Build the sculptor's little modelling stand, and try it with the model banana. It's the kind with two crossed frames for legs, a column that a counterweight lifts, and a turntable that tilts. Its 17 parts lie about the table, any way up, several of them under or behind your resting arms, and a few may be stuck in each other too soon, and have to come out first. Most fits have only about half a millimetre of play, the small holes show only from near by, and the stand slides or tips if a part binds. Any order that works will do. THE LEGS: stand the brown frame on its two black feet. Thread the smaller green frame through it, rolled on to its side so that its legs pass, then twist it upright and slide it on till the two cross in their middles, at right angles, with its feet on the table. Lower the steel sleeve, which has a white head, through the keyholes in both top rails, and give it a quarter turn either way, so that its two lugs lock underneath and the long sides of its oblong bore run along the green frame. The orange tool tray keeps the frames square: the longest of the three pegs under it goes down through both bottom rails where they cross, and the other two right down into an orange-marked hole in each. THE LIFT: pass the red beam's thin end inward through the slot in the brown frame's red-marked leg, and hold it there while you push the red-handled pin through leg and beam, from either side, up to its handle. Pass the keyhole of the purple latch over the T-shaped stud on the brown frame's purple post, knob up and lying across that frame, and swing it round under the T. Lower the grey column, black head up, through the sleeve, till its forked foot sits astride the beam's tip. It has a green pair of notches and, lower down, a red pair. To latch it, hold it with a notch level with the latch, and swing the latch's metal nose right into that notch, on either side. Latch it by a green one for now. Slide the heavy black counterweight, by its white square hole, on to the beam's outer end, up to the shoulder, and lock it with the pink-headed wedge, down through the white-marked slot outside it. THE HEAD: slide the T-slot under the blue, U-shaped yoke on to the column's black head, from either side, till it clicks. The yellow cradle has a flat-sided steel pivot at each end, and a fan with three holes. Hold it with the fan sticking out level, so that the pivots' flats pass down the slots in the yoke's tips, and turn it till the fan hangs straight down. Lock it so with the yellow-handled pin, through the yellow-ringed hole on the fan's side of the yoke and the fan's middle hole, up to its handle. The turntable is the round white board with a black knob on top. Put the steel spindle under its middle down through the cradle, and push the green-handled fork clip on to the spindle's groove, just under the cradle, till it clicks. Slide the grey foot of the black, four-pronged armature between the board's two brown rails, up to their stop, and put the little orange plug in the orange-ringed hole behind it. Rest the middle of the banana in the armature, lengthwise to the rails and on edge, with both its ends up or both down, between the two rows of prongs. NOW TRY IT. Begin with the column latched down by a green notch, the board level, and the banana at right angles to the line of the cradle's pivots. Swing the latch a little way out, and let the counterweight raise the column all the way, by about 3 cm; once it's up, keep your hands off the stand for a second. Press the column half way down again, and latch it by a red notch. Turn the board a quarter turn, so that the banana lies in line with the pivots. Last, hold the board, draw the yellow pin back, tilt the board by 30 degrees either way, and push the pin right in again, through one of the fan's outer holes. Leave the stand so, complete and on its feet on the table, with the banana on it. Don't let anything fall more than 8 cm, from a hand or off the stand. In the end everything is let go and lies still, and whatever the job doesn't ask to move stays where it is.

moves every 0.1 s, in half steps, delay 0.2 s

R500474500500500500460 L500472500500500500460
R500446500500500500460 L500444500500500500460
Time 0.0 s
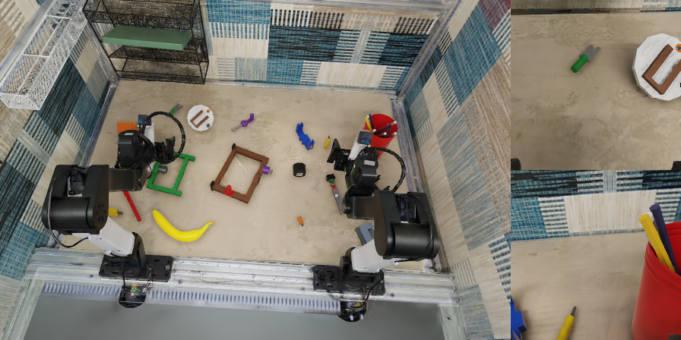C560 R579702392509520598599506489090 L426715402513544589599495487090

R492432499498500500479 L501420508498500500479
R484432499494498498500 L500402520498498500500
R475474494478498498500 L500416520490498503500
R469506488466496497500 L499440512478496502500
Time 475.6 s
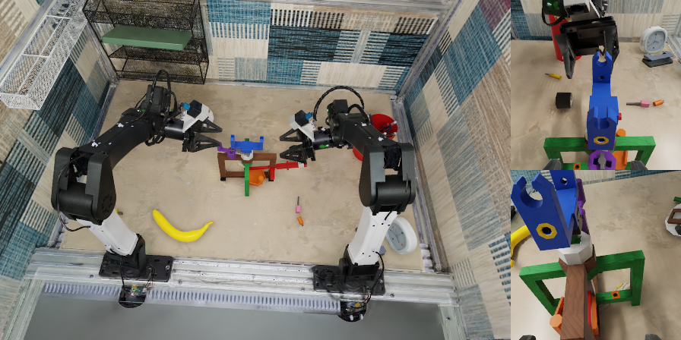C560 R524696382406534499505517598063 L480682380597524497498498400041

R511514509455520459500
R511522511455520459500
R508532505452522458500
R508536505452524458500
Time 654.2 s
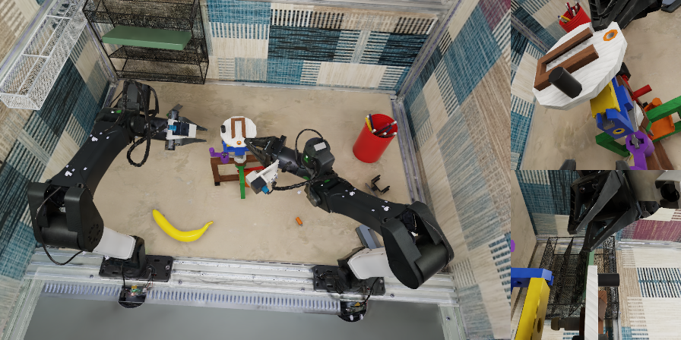C560 R497670366410499543499400497007 L471672374592537511490552415023

R504498504
R504496504
R504498506
R504498506
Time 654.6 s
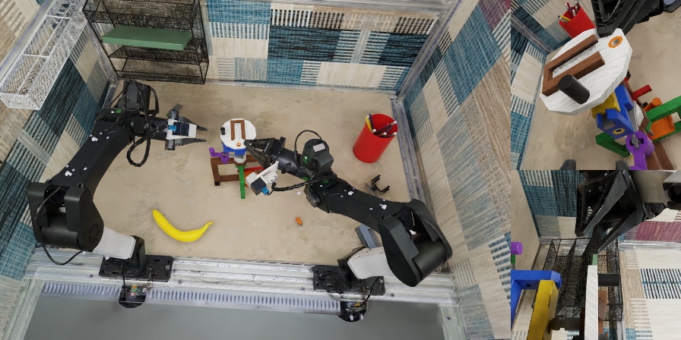C560 R497671366409499542499400497007 L471672374592537511490552415023

R504498504
R504500504
hold
hold
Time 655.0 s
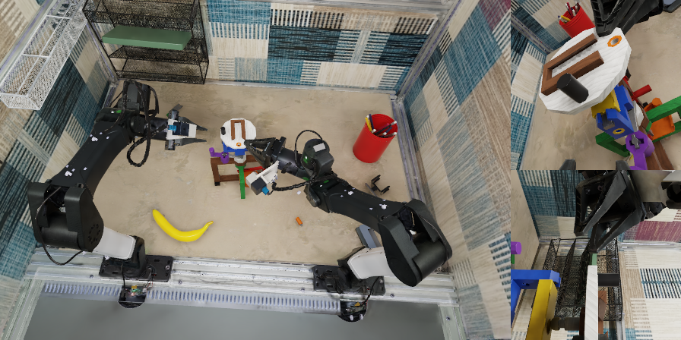C560 R497671366409499542500400498007 L471672374592537511490552415023

hold
hold
hold
R500500502498502500493
R500500504496502500493
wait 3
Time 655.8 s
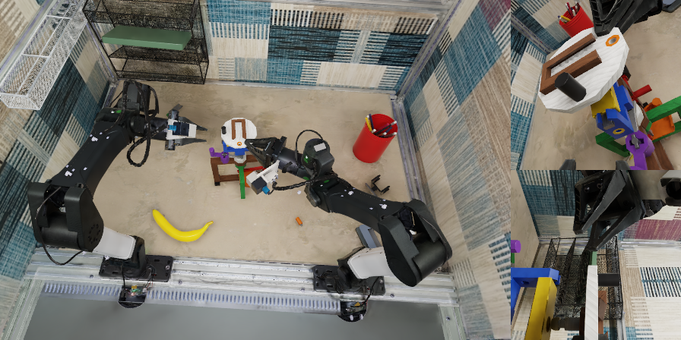C560 R498671367410499543500400498007 L471672374592537511490552415023

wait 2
R500502502500502498493
R500506502
R500508502
R500512502
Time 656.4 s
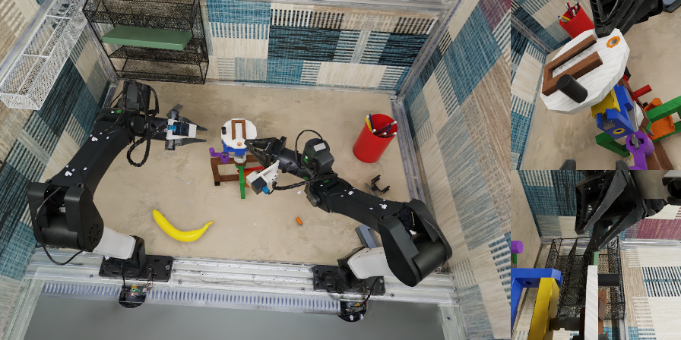C560 R498672367410500543500400499007 L471672374592537511490552415023

R500516502
R500514500
R502510498
R502504498
